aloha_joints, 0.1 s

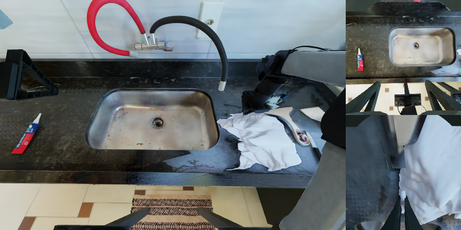R joints -12 130 102 -62 0 74, 425 -318 17, 0 0 -100, -100 -7 0, 9. L joints 12 76 98 -85 7 11, 270 267 307, 46 -2 -89, -1 -100 2, 92. Camera 116 1 458, 55 1 -83, 1 -100 -1
[0.218, 1.334, 1.709, -1.485, 0.124, 0.192, 1.00, -0.201, 2.273, 1.779, -1.078, -0.003, 1.291, 0.09]

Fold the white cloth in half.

[0.218, 1.334, 1.709, -1.485, 0.124, 0.192, 1.00, -0.202, 2.229, 1.825, -1.196, 0.000, 1.292, 0.00]
